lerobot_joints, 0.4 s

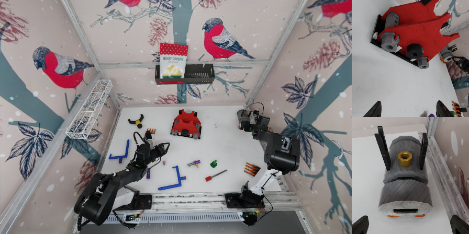R joints -22 104 57 11 -9 -7, 464 -463 94, 78 -15 -60, -19 -98 0, 92. L joints -23 70 13 36 18 -47, 292 134 123, 71 -61 -35, -17 -63 75, 60. Camera -124 54 897, 64 1 -77, -1 -100 -2
{"right_j1.pos": -21.6, "right_j2.pos": 104.2, "right_j3.pos": 56.8, "right_j4.pos": 10.9, "right_j5.pos": -8.7, "right_j6.pos": -6.7, "right_grip.pos": 99, "left_j1.pos": -22.7, "left_j2.pos": 70.0, "left_j3.pos": 13.0, "left_j4.pos": 36.4, "left_j5.pos": 17.9, "left_j6.pos": -47.0, "left_grip.pos": 65}

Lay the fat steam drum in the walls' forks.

{"right_j1.pos": -20.9, "right_j2.pos": 107.0, "right_j3.pos": 57.3, "right_j4.pos": 13.2, "right_j5.pos": -8.5, "right_j6.pos": -6.4, "right_grip.pos": 100, "left_j1.pos": -22.7, "left_j2.pos": 70.0, "left_j3.pos": 13.0, "left_j4.pos": 36.4, "left_j5.pos": 17.9, "left_j6.pos": -47.0, "left_grip.pos": 65}
